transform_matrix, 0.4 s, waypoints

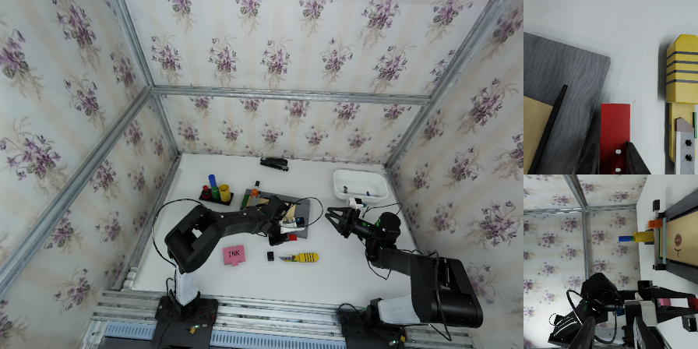R 307 -164 191, 45 89 -3, -6 0 -100, 32. L 273 -21 45, 10 -54 -83, -98 -18 0, 24. Camera -127 58 889, 65 4 -76, 7 -100 1
right matrix: 0.892 -0.056 0.448 0.307 -0.449 -0.001 0.894 -0.164 -0.049 -0.998 -0.026 0.191; gripper: 0.032
left matrix: 0.151 -0.983 0.103 0.273 -0.820 -0.183 -0.542 -0.021 0.552 -0.003 -0.834 0.045; gripper: 0.024

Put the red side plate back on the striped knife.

right matrix: 0.892 -0.056 0.448 0.307 -0.449 -0.001 0.894 -0.164 -0.050 -0.998 -0.026 0.191
left matrix: 0.144 -0.986 0.087 0.255 -0.832 -0.168 -0.529 -0.022 0.536 0.004 -0.844 0.058; gripper: 0.021
